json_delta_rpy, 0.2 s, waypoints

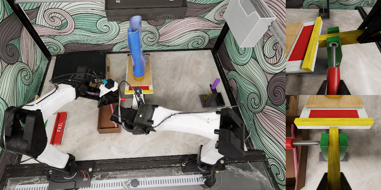R 220 -20 175, 71 -2 -71, -3 -100 0, 16. L 280 74 168, -3 -89 -46, -100 2 2, 18. Camera -124 -23 853, 52 -2 -85, -5 -100 -1

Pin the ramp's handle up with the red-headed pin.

{"right": {"position": {"x": 2.5, "y": -2.6, "z": 7.9}, "rotation": {"roll": -0.7, "pitch": -2.0, "yaw": 0.0}, "grip": 0.00}, "left": {"grip": 0.00}}
